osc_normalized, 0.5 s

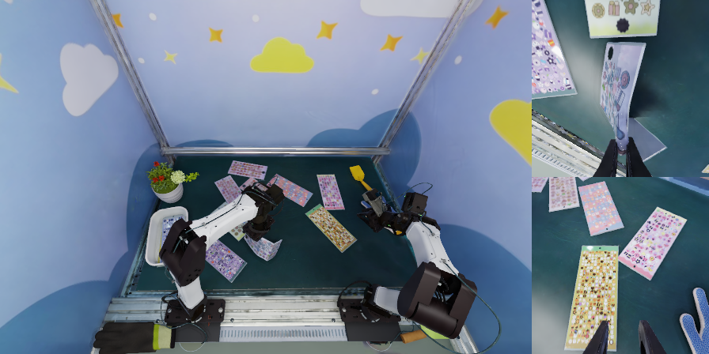R 304 -322 151, 61 44 -66, 58 -82 -1, 28. L 229 82 120, -1 0 -100, 70 -71 -1, 9. Camera -123 65 893, 64 -1 -77, 0 -100 1

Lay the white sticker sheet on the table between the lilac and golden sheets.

[0.000, 0.000, 0.000, 0.000, 0.000, 0.000, 0.41, 0.230, 0.143, -0.081, -0.090, -0.079, 0.001, 0.96]
